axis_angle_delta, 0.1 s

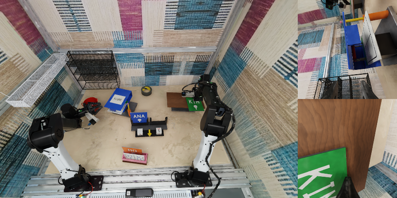R 521 -423 109, 46 -1 -89, 88 -6 46, 0. L 428 273 150, 46 -89 0, 12 6 -99, 38. Camera -66 -59 784, 65 -1 -76, -3 -100 -1

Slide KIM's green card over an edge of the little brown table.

right position: 0.2 -0.2 1.8; rotation: -0.48 -0.88 -0.05 2.2
left position: 0.1 0.0 -0.9; rotation: -0.28 0.93 -0.24 1.6; gripper: 3.8
